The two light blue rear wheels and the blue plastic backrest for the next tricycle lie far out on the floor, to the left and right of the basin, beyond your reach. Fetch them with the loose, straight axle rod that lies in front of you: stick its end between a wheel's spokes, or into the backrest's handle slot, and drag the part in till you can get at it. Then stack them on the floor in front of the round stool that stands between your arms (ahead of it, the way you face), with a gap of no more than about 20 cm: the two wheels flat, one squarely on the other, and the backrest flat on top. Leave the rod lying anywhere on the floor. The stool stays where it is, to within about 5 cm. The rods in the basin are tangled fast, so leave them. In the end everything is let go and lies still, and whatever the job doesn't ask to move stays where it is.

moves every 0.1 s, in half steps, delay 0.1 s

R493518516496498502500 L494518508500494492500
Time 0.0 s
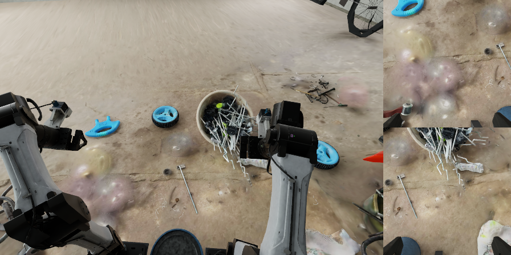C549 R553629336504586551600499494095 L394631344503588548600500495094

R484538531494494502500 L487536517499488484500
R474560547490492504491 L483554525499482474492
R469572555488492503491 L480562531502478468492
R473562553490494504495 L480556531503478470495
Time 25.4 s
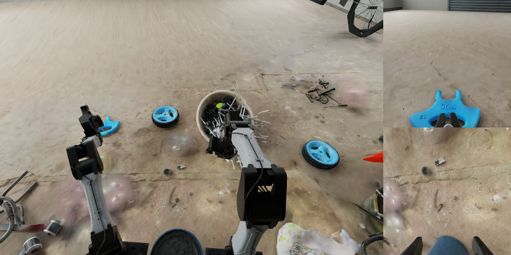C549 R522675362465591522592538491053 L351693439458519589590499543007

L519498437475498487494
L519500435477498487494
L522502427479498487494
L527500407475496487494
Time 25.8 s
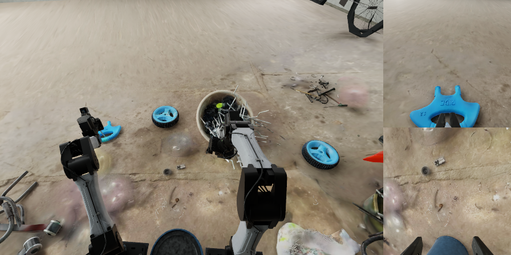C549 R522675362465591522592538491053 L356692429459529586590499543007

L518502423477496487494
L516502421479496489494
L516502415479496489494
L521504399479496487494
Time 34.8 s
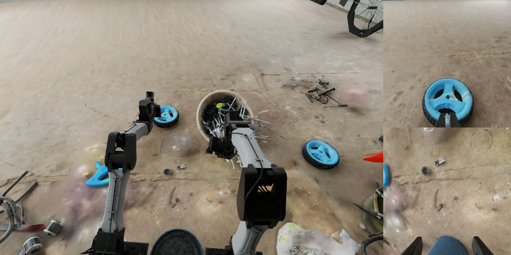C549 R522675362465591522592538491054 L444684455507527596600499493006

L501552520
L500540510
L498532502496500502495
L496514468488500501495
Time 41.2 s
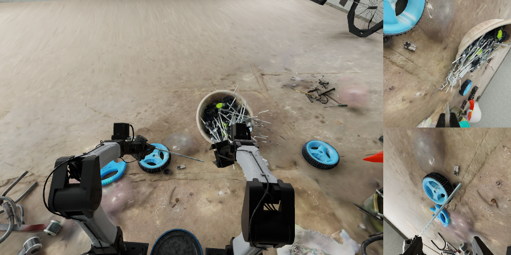C549 R522677362455578543520556420054 L454685378559565547527429565006

R491486512496542534500 L523516479450488450495
R487494519501530526500 L521512477458492458495
R487498519503518516500 L517506475468494466495
R487496521508510508500 L515500475475498475495
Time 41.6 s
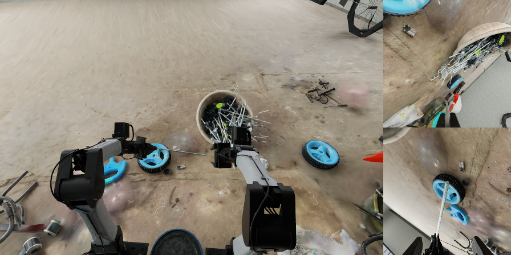C549 R521678363454574548499554416054 L456688378566563542512437576006

R487500519508504504500 L513498475479500479495
R483508515506502502500 L511500477481500481495
R483516511 L511502477481500481495
R483520511 L509504474481500481495
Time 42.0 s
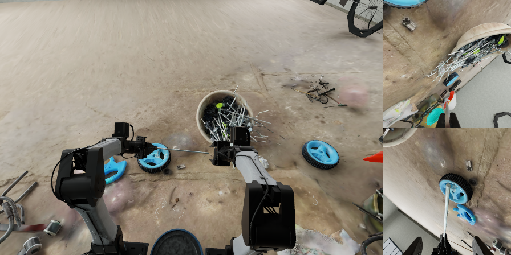C549 R520678365453572551496556417054 L456687378567562541509439578006

R490516508 L509502476483502483495
R492510506 L509502476485502485495
R496506504 L509500476487504485495
R496506502 L509500474487504485495
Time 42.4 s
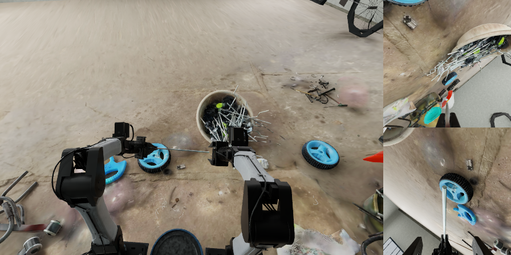C549 R519679366453572551495556417054 L456688378568561540507440580006

R496506502 L509502478489504487495
R496506502 L507502484490502492495
R496506500 L505502488494502496495
R498504500 L502500494
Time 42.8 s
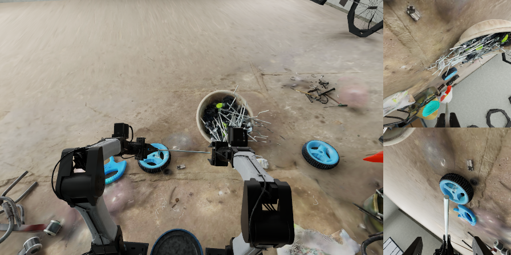C549 R518680367453572552496556418054 L457688376572559536505444583006

hold
hold
hold
hold
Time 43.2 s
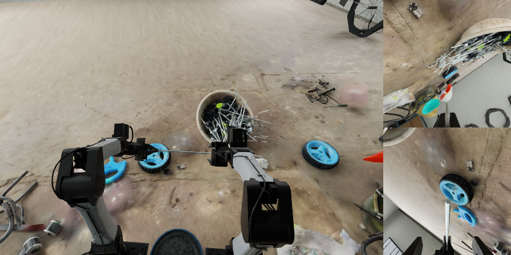C549 R519680367453572552496557418054 L457688375572559535504445583006

hold
R494512510498498504495
R489526519500496504495
R483534525500496506486
R481526527502496506489
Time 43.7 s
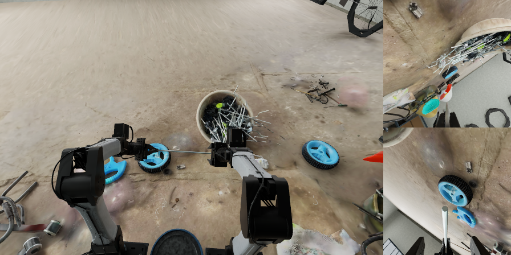C549 R518684368453573550496555417047 L457688375572559535504445583006

R481514527506496508494
R485508525506496506500
R487502521506496506500
R487500519506496504492
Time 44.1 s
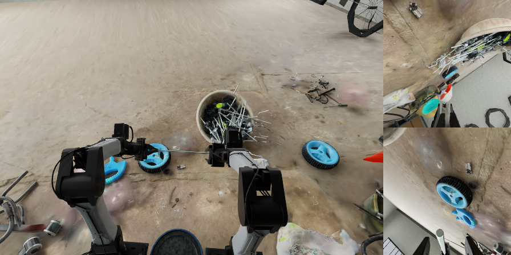C549 R516689370451572549496555416038 L457688375572559535504445583006

R485498519506498504492
R485498519504498504500
R485500519
R489498517
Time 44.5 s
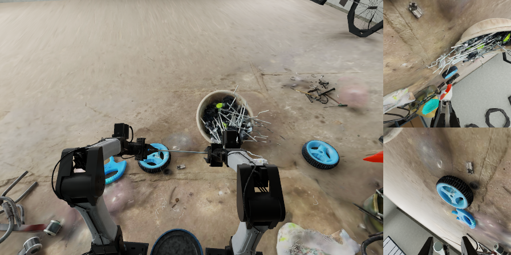C549 R515691372450571549496555417031 L457688375572559535504445583006

R491492518
R495486516506500502500
R497484516506500502500
R497484514
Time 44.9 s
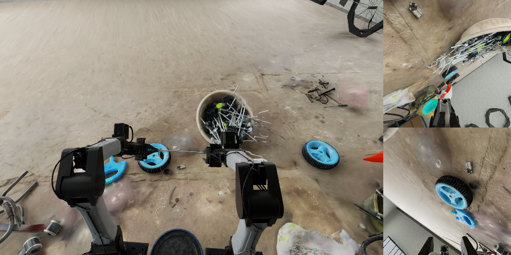C549 R514692372450571549496555416031 L457688375572559535504445583006

R497486512
R498488510
R498492506
R498496502
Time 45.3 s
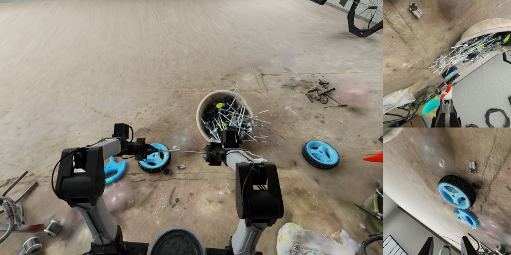C549 R514691374450570551495556417031 L457688375572560535504445583006

hold
hold
hold
hold
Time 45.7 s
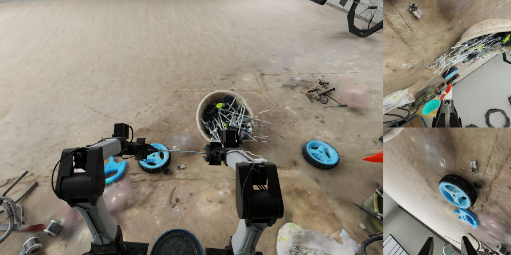C549 R513690374450570551495556418031 L457688375572560535504445583006

R500500500500498500470
R500500500500500500470
R500502500500500500489
R500502500500500500495
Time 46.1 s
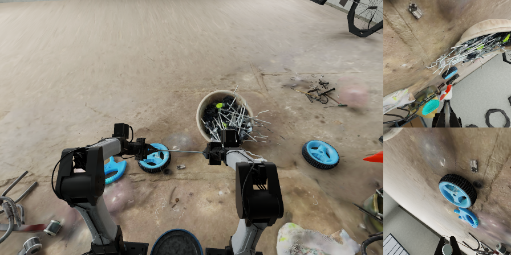C549 R513690374449570551495556418006 L457688376572560536504445583006

R500502500500500500495
R500502500500500500495
L500500500500500500530
L500500500500500500530
L500502498500500500521
R500494500 L500504496
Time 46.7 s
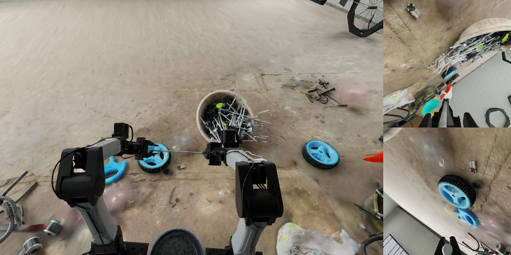C549 R513691374449570550495556417006 L457687376572559536504444583035

R500494500 L500506494
R500494500 L500506494
R520494499 L481498489
R538496498 L463488484
R554494501502498498495 L441482479
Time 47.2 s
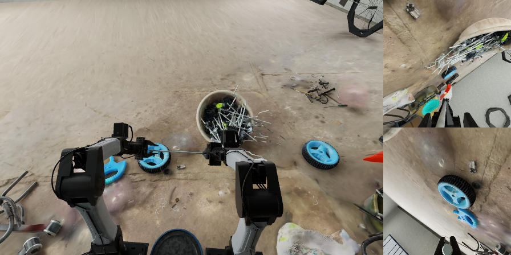C549 R515691374450570550496556417006 L455687376572559536504444583035

R564492503504498498495 L433472479496500502500
R565478517510496492495 L441470479496504504500
R564464533519494487495 L451476478494506506500
R560460539521494483495 L463486474492506506500
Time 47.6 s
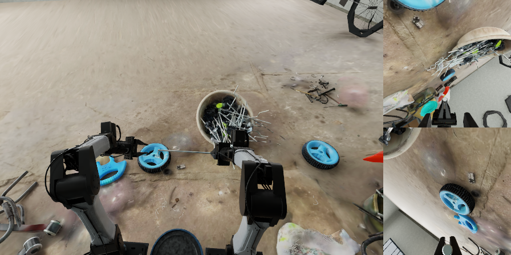C549 R525690375453571552496557418006 L444684375570560538503444583035

R562462541521494479495 L479510479486504507506
R566466541519496477495 L493532486479502511506
R574466544521498473495 L500548496477502517500
R556476533515498479495 L500548496479500515500
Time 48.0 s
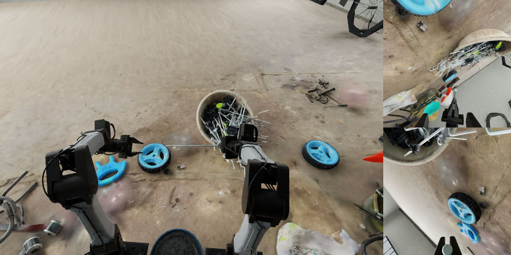C549 R534684382459569560503567426006 L440682374568563536505446584040

R561474529515500477495 L500552496477500515500
R567472531515500475495 L500554498477500517500
R578464538517500471495 L498558502475498521500
R566470533515502477495 L500550498477498517500
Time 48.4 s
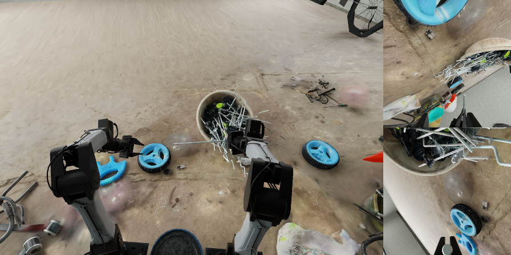C549 R543679387466568565511572431006 L440687376564570532509452587040

R569470529515502475495 L500550494477496517508
R571470527513502475495 L496552496477496519508
R582462534515502471495 L496558498475496521500
R571466529513502475495 L498552496477496517500
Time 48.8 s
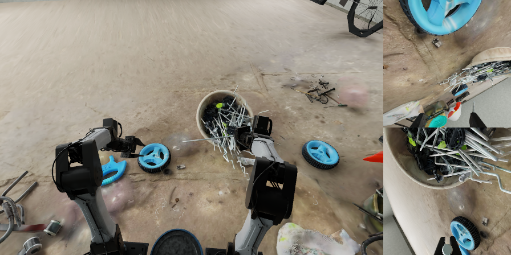C549 R552675391474566570519575436006 L440692377558576528513458590047

R575464526513504473495 L496550494477496519500
R575466522511502471495 L496552494477496521500
R587460526514504469495 L496556498477496523500
R573466522511504473495 L496550494479496519500
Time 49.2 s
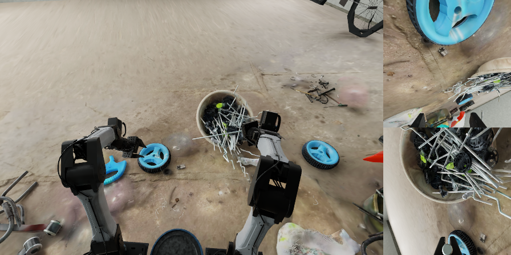C549 R564669395484564575529576442006 L439698379551583523516464592047

R577464520511504473495 L494550492479496519508
R579462518511504471495 L492550492479494521508
R591456520512504467495 L492554494479496523500
R579460516509506470495 L494550490479496521500
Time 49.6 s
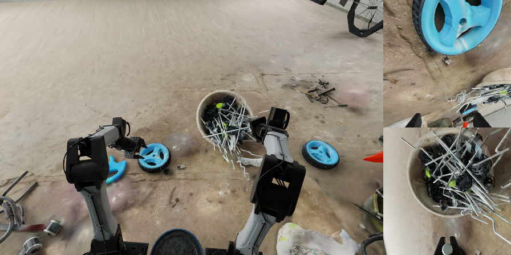C549 R573665397492562578536575445006 L439702380545587521517469594054

R581458514509506470495 L494550490479496521500
R584460512508506468495 L492550490479496523500
R592456512508506466495 L492554490477496525500
R580462510507506470495 L493548486479496523500
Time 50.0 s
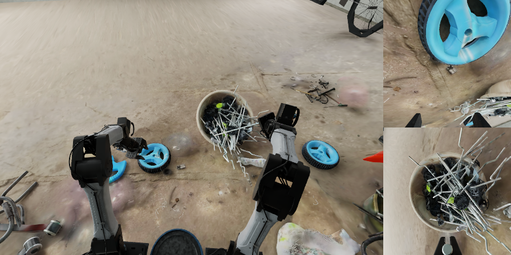C549 R584659399501559581545572447006 L439707381538591517519475595054

R584460504507508470495 L491548484479496523505
R584458502506508468495 L489548483479494525505
R594450505508508464495 L489552487479494527500
R582456504507508470495 L491546484481496523500
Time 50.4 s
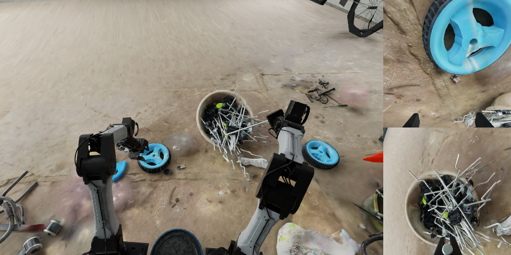C549 R595655400511556582553567447006 L438711382530594513520480596059

R586458498506508468495 L491546482481496523500
R588458498504510466495 L489546483481496525500
R598452497504510462495 L487548485481496529500
R582458496504510468495 L489544481481496525500
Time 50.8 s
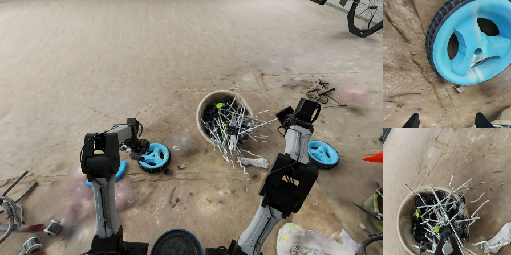C549 R608649400522552582561559447006 L438716384521597510521486597059

R587460490504510468495 L489542479481496525500
R589462488502510466495 L487540479483496525500
R601458487502512462495 L487542481483496527500
R583464488504510468495 L487536477483498521500
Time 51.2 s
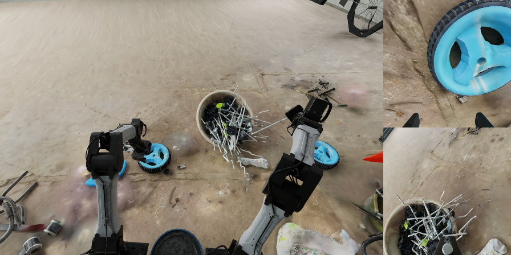C549 R617646399530549582566552445006 L438719384514599507522490597059

R585466484504512466495 L487534479485498521500
R591464482504512462495 L487532479485496521500
R603460481504514458495 L487534479485496521500
R611468477502516456495 L491530478485498517500
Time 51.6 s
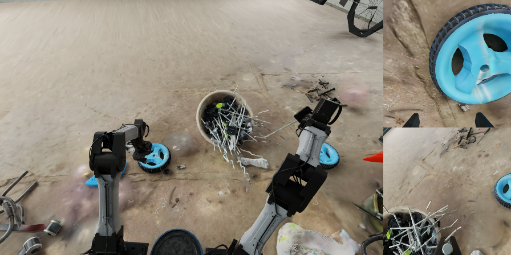C549 R628646396539547579569542441006 L437721384508600506522493597059

R614474472502518454495 L491526476485498515500
R612482469502518452495 L489522475485498513500
R583478478504512462495 L491520478487498511500
R577496478502512464495 L493522476487498511500
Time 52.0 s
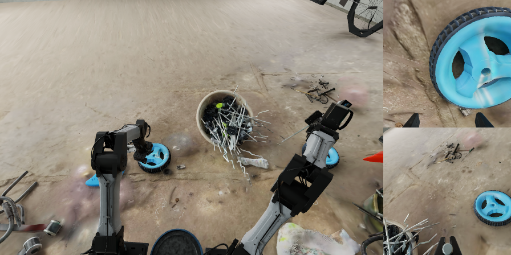C549 R643646391552541575571527436006 L437722385505600505522494597059

R577514474500512466495 L493522474488498509500
R586530468500516464495 L495520478488498507500
R575526472500514468495 L495512484492498506500
R574528468500516468495 L496504490496500504500
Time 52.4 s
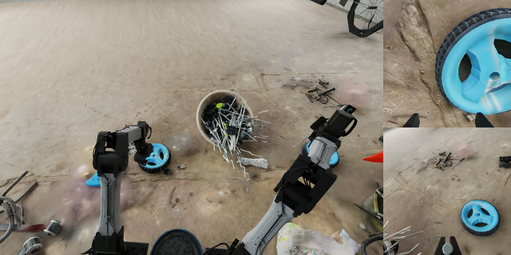C549 R651651388558538573572519433006 L436724382502600501521499598059

R567518471502514468495 L498498498
R563514473504512468495
R559512475503512470495
R551506476503512474495
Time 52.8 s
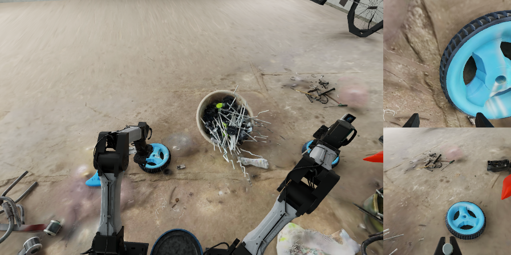C549 R658660384563535569571510430006 L436725381500600499521501598059

R545498480503510476495
R539492484505510478495
R535492484505510480495
R533494484505510482495
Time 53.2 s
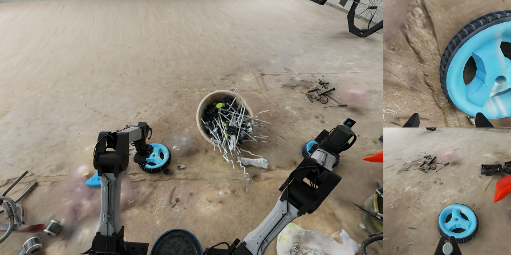C549 R662663382567531567570505429006 L436725381500600499521501598059

R533498482503510484495
R533498482503510484495
R533500480503510484495
R531498481503508486495
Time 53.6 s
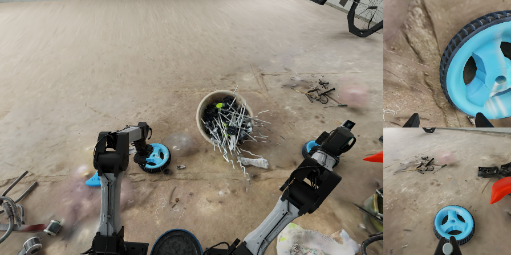C549 R664665382569530566569503428006 L436725381500600499521501598059

R527494483505508486495
R523488485505508488495
R521484487505506488495
R521484489505506488495 L502496502
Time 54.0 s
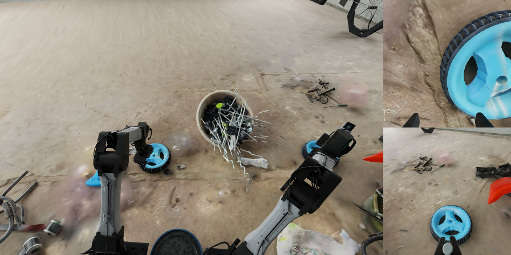C549 R665666381569529566569501427006 L436725381500600499521501598059

R519484489504506490495 L502496504
R517486489504506490495 L502496504
R512492493504506494495 L502496504
R506496496 L502496504
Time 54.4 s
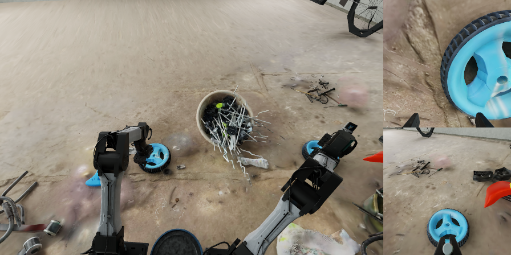C549 R667665379572526565567500426006 L436725381500600499521501598059

L502496504
L500496504
L500496504
L500496502
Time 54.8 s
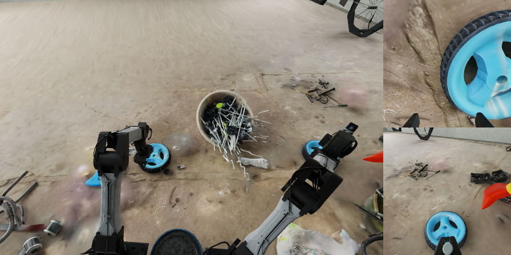C549 R668664379573524564566500425006 L436725381500600499521501598059

L500496502
R517514515502500500495 L500520504
R537528530502500496495 L498546504500502500500
R552542543504500496495 L498570502
R556542547504500494495 L496594496496504500500
R544536536504500496495 L497610486492504500500
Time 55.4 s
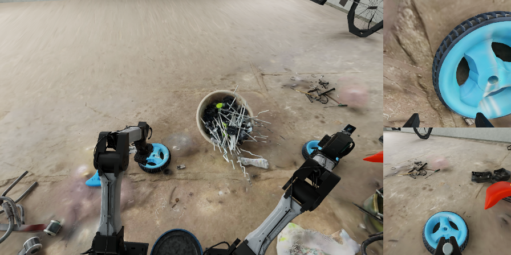C549 R673672384573524564566500425006 L436727384500600503522497597059

R537530530 L495610480490502500500
R525532521 L495602482492502500500
R521548517 L497598484494500500500
R517554513 L497588484494500502500
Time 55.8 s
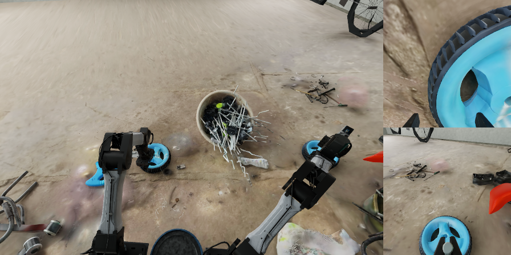C549 R678679388574520565566500425006 L436738384501600502524498597059

R515552513 L497582480492500502500
R513544511 L495564480492498502500
R514536509 L495548482492498502500
R510520506 L495538484494498502460
